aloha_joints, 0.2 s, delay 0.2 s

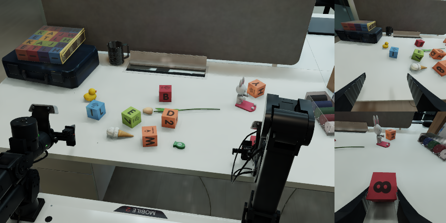R joints -9 88 10 55 -7 -3, 335 -322 32, 90 1 -44, 1 -100 0, 43. L joints -2 4 1 -12 1 -1, 238 300 106, 96 -1 -28, 0 -100 3, 88. Camera -461 -166 762, 78 14 -61, 17 -98 0
[-0.026, 0.068, 0.023, -0.209, 0.012, -0.026, 1.00, -0.150, 1.533, 0.166, 0.955, -0.126, -0.058, 0.49]

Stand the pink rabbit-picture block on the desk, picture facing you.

[-0.026, 0.068, 0.023, -0.209, 0.012, -0.026, 1.00, -0.152, 1.542, 0.159, 0.984, -0.115, -0.063, 0.32]
